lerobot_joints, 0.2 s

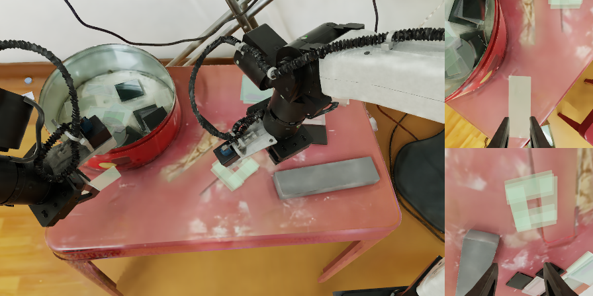R joints 34 103 74 -56 0 -83, 284 -118 80, 7 4 -100, 89 45 8, 50. L joints -20 62 40 -45 14 28, 210 188 112, 28 -36 -89, -78 -62 1, 22. Camera 10 3 582, 48 -6 -87, -7 -100 3
{"right_j1.pos": 34.3, "right_j2.pos": 103.1, "right_j3.pos": 74.0, "right_j4.pos": -56.3, "right_j5.pos": 0.3, "right_j6.pos": -82.8, "right_grip.pos": 54, "left_j1.pos": -20.4, "left_j2.pos": 62.1, "left_j3.pos": 40.5, "left_j4.pos": -45.2, "left_j5.pos": 13.9, "left_j6.pos": 27.9, "left_grip.pos": 23}

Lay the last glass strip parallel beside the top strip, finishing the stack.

{"right_j1.pos": 29.1, "right_j2.pos": 97.3, "right_j3.pos": 73.5, "right_j4.pos": -63.3, "right_j5.pos": -0.5, "right_j6.pos": -77.1, "right_grip.pos": 54, "left_j1.pos": -20.4, "left_j2.pos": 62.1, "left_j3.pos": 40.5, "left_j4.pos": -45.2, "left_j5.pos": 13.9, "left_j6.pos": 27.9, "left_grip.pos": 18}
